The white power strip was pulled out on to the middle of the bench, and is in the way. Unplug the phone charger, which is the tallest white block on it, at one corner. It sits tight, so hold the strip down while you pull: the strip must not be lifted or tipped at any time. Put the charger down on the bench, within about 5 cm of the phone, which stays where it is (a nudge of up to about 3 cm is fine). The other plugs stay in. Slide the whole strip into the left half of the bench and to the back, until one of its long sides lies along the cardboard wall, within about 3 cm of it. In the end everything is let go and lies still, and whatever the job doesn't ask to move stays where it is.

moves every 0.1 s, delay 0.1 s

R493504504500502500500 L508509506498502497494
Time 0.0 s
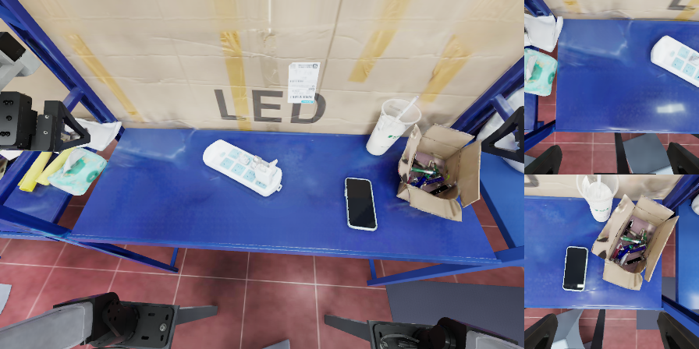C559 R591570301503589546600499496092 L413571310502589545600500497092

R486508507499503499500 L515517512496504494494
R475515512497505500500 L523523514494506492485
R471517516497508500500 L528523514494507490487
R477516516497510501500 L527517511497506491493
R477516516497511501500 L528515509498506490484
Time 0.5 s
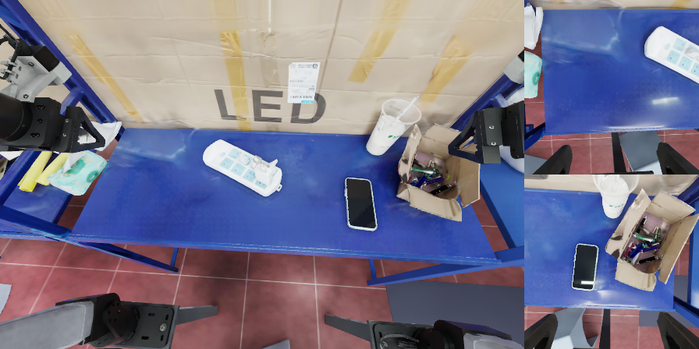C559 R579576305502591542600499497092 L418578313508592538599495491074

R474515515498512502500 L531516510497506489484
R467515514498512502500 L534519511495507488491
R477511510499511501500 L527515509496505489500
R477509512500511502500 L527515508496505489484
R474507513501511502500 L529515507496506489484
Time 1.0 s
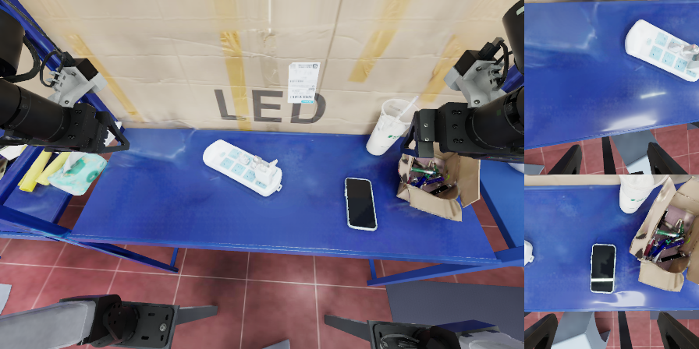C559 R567581308503593538599502489092 L426584316518593533598486485051

R465507516501511503500 L534519508494507488492
R473504514502509503500 L528516506495506490500
R475502515502510503495 L527516505495505490483
R472501516503511503495 L529516505495506489483
R465504518502511504500 L533519506494507488492
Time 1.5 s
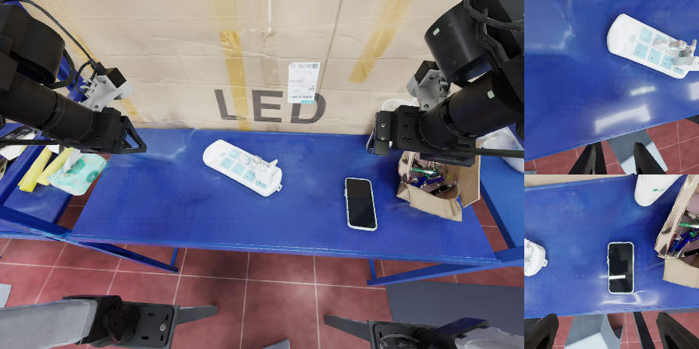C559 R555585312502594534598505482088 L435590318527593526595478478026

R471503514502508503500 L528516505494505489500
R473504514501509503500 L528516504494505489484
R471504514501510503500 L530515504494506489484
R463507516500510504500 L534519504493507488491
R472507512500508503500 L529516502493506489500
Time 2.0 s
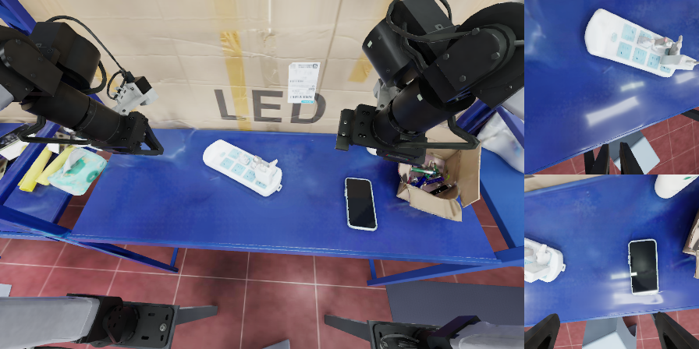C559 R540591315500595531597508476088 L443597321536591518591469473011

R473507512500509503500 L528515501493506489490
R470507512500509504500 L530514502494506489490
R461509513499508505500 L534518502493508488500
R469509510499507504500 L529515501493507489500
R469511509498507504500 L529512503494507489500
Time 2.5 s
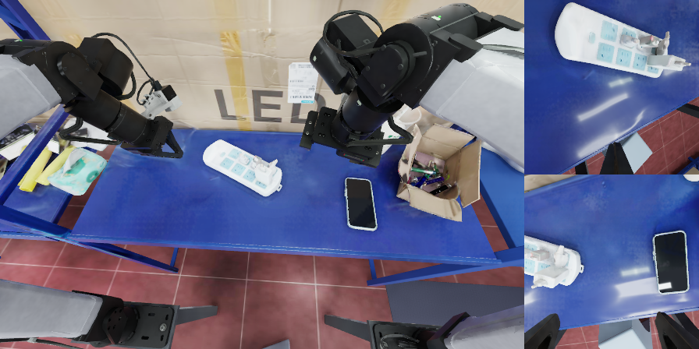C559 R528597319499596528595510469088 L451604323544589509586460469000

R466511508497508505500 L531509505496508488500
R459514508495508506500 L536507508497509487500
R467512504495506505500 L530502507498508489500
R469516501493506504500 L531503508497508488500
R469517500492507503500 L534506507496509487500
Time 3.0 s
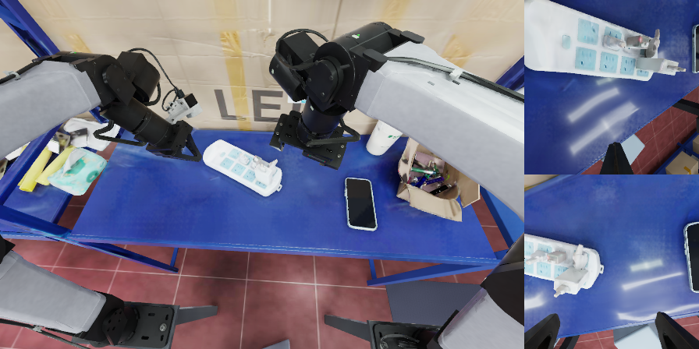C559 R516602322496597524592513463088 L459609326551586501581452466000

R466519499492508502500 L536511505495509487500
R465525498491508502500 L537514503493510487500
R467527497490508501500 L537512503493510487500
R471523498491507502500 L534508504494509487500
R476522498492507501500 L531507502495508488500
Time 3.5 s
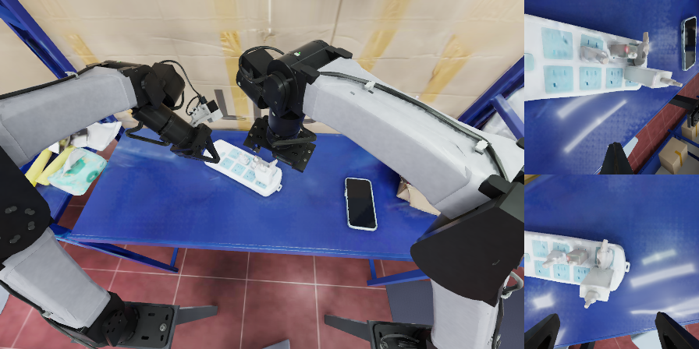C559 R501611326493598521588515455088 L469618329558581490573443462000

R481521496492506501500 L527505500495507489500
R484519496493506500500 L525503499495506490500
R487517495494505500500 L522502499495505491500
R490515494494504500500 L520501498496505492500
R494510493494503499500 L516499497496504493500
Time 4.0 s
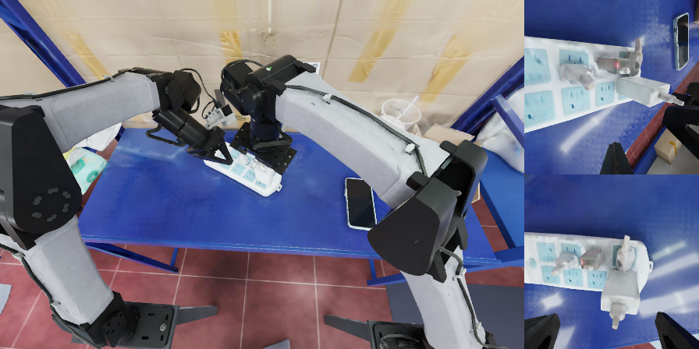C559 R494617328492598518585516450088 L475622330561577484568438460000

R498504494496502499500 L511495496497502494500
R503500494497501499500 L506493494497501495500
R506499492497500498500 L503492493497500496500
R508497493 L501491492497500496500
R509494494499500498500 L499490491497499497500
R510493494 L499489490497499497500
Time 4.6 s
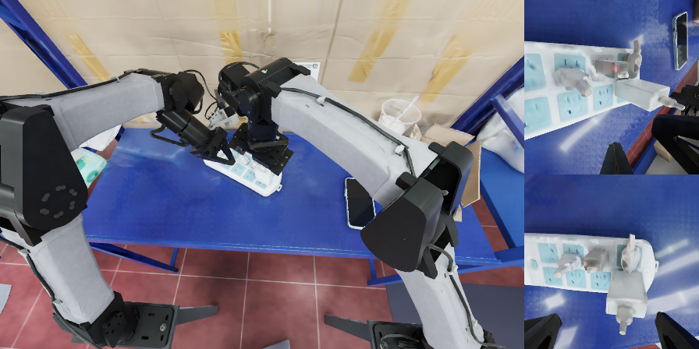C559 R493618329492598518584516449088 L476622330562577483567438460000

R508493493 L500489490497500497500
R506488495 L501487491497500497500
R505486496 L501487492498500497500
R506486496 L501487492498500497500
R505486496 L501487492498500497500
R505486496 L501487492498500497500
R505486496 L501487492498500497500
R505486496 L501488492497500497500
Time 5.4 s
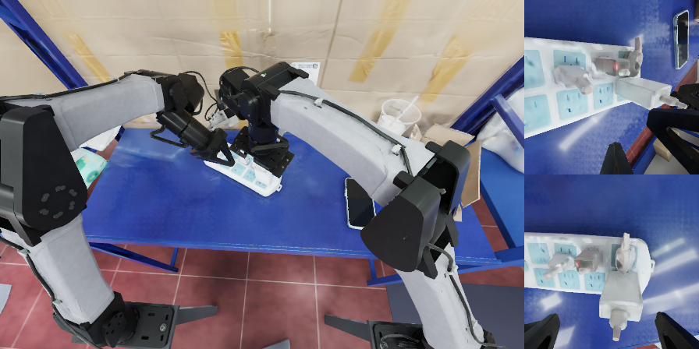C559 R494619328493598516585514449088 L476622330562577483567438460000

R505486496 L501490492497500497500
R504487496 L500495493497500498500
R504492496 L500497494497500498500
R505498496 L500497495497500498500
R505502496 L500497495497500498500
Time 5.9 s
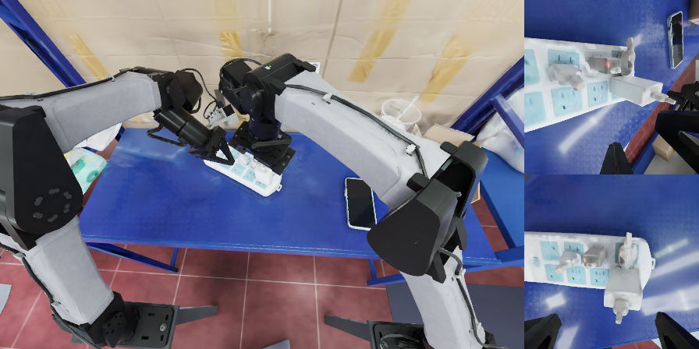C559 R494615328491598518584517449088 L476620329563576483566437460000

R504503496498500498500 L500498495497500499500
R504502497 L500498495497500499500
R504502497 L500498495
R504502497 L500498495
R504501497 L500498495
R504502497 L500498495
R504501497 L500498496
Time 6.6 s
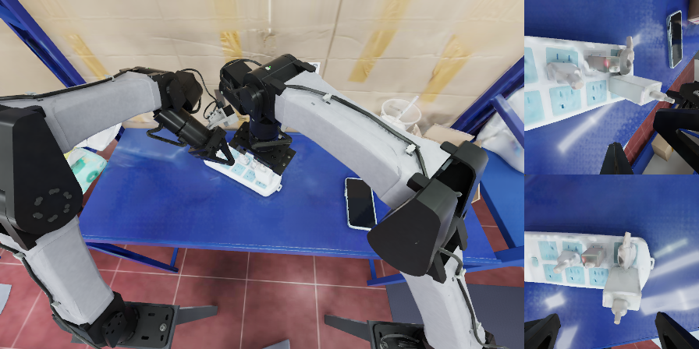C559 R494616328491598518584517449088 L476620329563576482566436461000

R503501497 L500498497
R503501498 L500498497
R503501498 L500498497
R503501498 L500498497
R503501498 L500498497
R503501498 L500498497
R503501498 L500498497
R503501498 L500498497
R503501498 L500498498
R502500499
hold
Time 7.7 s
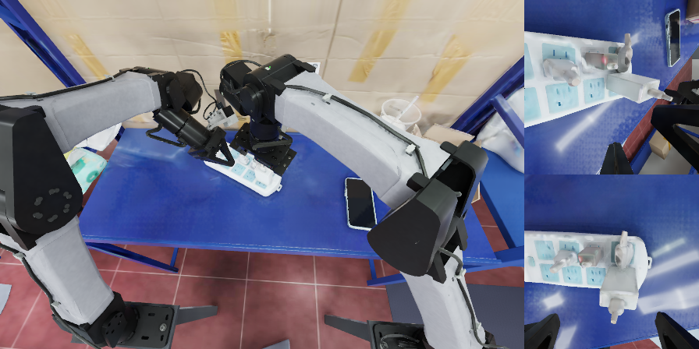C559 R495616327492598517585515449088 L476620328563575481566435462000

hold
hold
hold
R503512501497500496500 L501509501499500499500
R505524502494499493500 L503518502
R505536504493499492495 L504522504498499498500
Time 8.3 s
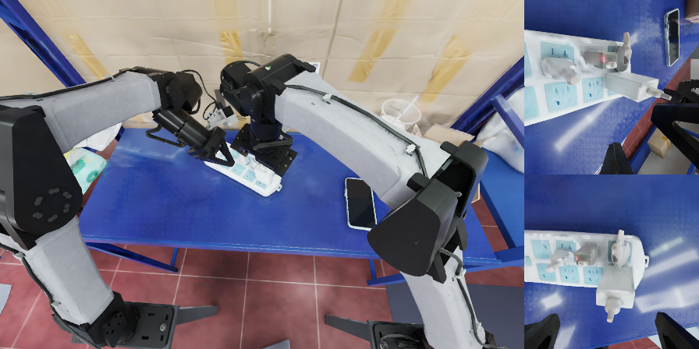C559 R495615327493598516585514449088 L476620327564575480565434463000

R506551506491499489495 L506525506499499497500
R507557504491499488500 L507527510499499497500
R505553504493499490500 L507532510
R505543502495499492500 L507535510
R504537502496500493500 L506537509498499499500
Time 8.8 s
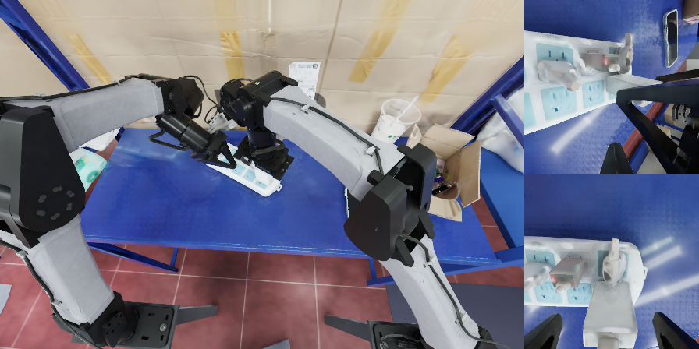C559 R496627328501600509586504449084 L477624328566573480563432463000

R503535503496500494500 L506536509498498499500
R502536503496500494500 L506535508497498499500
R501530504497500495460 L511534507498499499500
R501523503498500496460 L515533506
R502518503499500497460 L515530505
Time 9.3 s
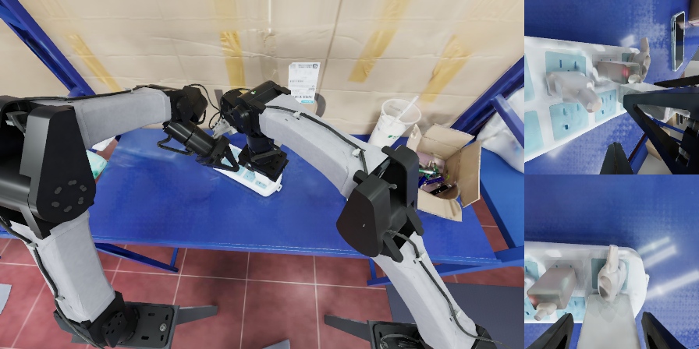C559 R496632328504600506586500449045 L478630330567571481563431464000

R500515502499500498460 L515529503
R498513502499500499460 L515528502
R497512501499500500460 L514528501
R496510501500501500460 L514529501
R496509501 L512528500
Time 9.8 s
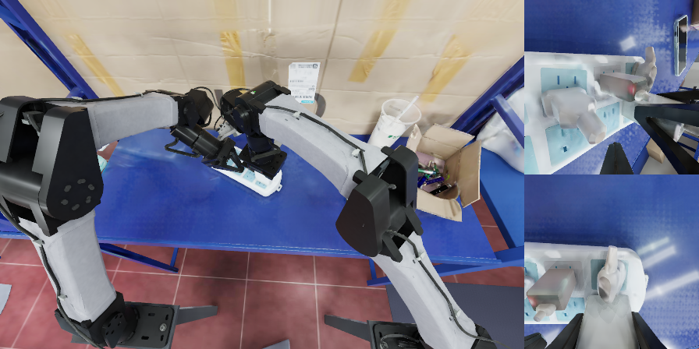C559 R496632328504600506586500449043 L482632330568571481563431463000

R496508501 L507526500498500504500
R496507501 L502525500498499506500
R496507501 L501524500498499506500
R496507502 L501524501499499506500
R496507502 L501524502499500506500
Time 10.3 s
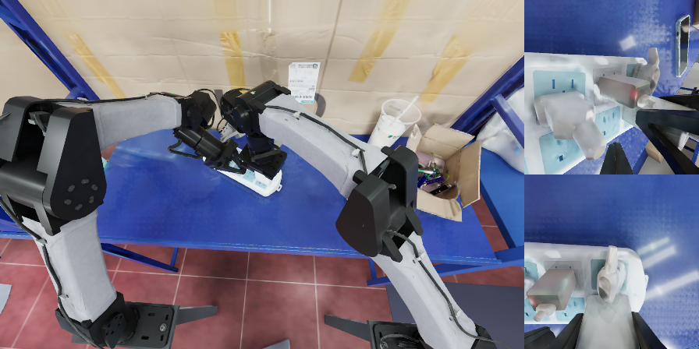C559 R496632328504600506586500449043 L482633330567571481563431464000

R496507502 L501524501499500506500
R496507501 L502523501499500505500
R496507502 L502523501499500505500
R496507502 L502523501499500505500
R496507502 L502523501499500505500
R496507502 L502523501499500505500
R496507502 L502523502499500505500
R496507502 L501521501499500505500
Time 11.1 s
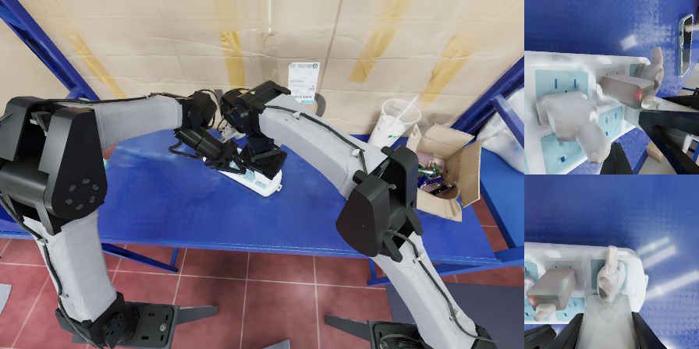C559 R496632328504600506586500449043 L483635330566573480564432465000

R497507502 L500515502500500503500
R497507502 L500509503
R497507502 L500507503
R497507502 L500507502
R498507503 L500507502
